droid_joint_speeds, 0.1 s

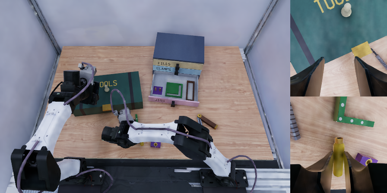R joints 76 126 95 -58 37 52, 178 61 37, 59 -13 -80, 28 -89 35, 18. L joints -3 69 53 -30 9 9, 320 272 161, 67 -19 -72, -26 -96 0, 50. Camera -176 13 974, 52 2 -85, 1 -100 -1

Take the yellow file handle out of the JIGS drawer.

[-0.01, 0.00, -0.07, 0.07, 0.00, -0.01, 1.00, 0.00, 0.00, 0.00, 0.00, 0.00, 0.00, 0.41]
